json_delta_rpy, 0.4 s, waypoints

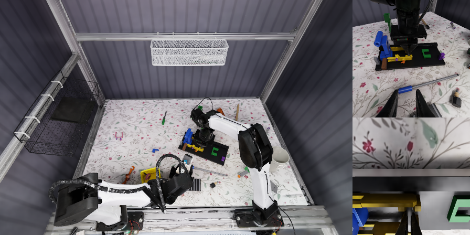R 355 -95 36, 0 0 -100, -42 -91 0, 7. L 194 -2 132, 79 -46 -41, -51 -86 0, 25. Camera -123 62 872, 63 -1 -78, -2 -100 0

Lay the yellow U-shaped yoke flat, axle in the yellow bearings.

{"right": {"position": {"x": -1.0, "y": -0.2, "z": -2.5}, "rotation": {"roll": 0.3, "pitch": 0.6, "yaw": -0.1}, "grip": 0.04}, "left": {"position": {"x": 0.7, "y": 0.7, "z": -0.4}, "rotation": {"roll": -0.1, "pitch": 0.0, "yaw": 0.1}, "grip": 0.26}}
